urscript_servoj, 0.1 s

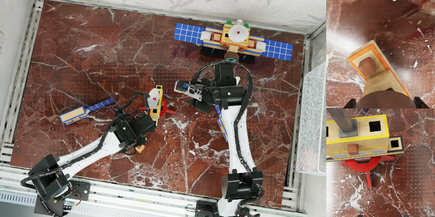R joints 14 112 107 -71 -35 -66, 382 -111 205, 6 61 -79, 100 -10 0, 36. L joints -48 101 74 -64 0 -79, 211 69 85, 0 -1 -100, 52 -85 1, 51. Camera 126 -62 1361, 17 3 -98, 15 -99 0
servoj([0.2386, 1.9480, 1.8624, -1.2436, -0.6162, -1.1585]) # right
rq_move(159) # right
servoj([-0.8408, 1.7607, 1.2964, -1.1105, 0.0033, -1.3866]) # left
rq_move(117) # left

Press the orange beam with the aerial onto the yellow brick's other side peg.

servoj([0.1162, 1.9987, 1.8230, -1.2410, -0.4801, -1.2637]) # right
rq_move(140) # right
servoj([-0.8395, 1.7481, 1.3133, -1.1488, 0.0033, -1.3853]) # left
rq_move(226) # left
